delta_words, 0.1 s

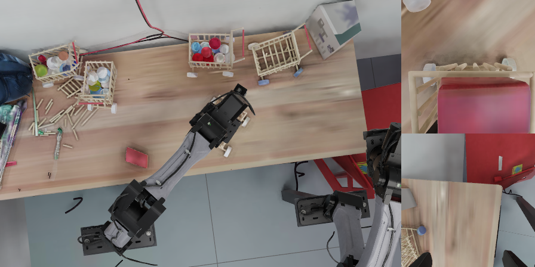R 448 1247 61, 19 91 35, 19 32 -93, 68. L 70 1385 137, 18 96 20, 83 -4 -56, 52. Camera 1474, 1 100 7, 100 -1 0

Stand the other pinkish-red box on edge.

R right 0 tipaway 0 open 1 L left 1 up 6 near 1 tipaway 0 close 1
